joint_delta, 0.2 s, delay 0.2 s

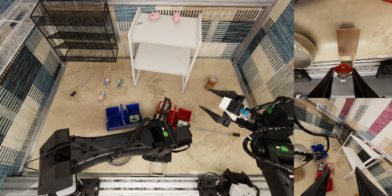R joints -10 43 37 -5 -63 -40, 249 -195 317, 60 80 -10, 72 -48 50, 59. L joints -72 109 87 -69 0 -65, 113 -30 105, -2 0 -100, -12 -99 0, 40. Camera -2 0 744, 52 1 -86, 0 -100 -1

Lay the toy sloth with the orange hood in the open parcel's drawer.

L452508453564497432476
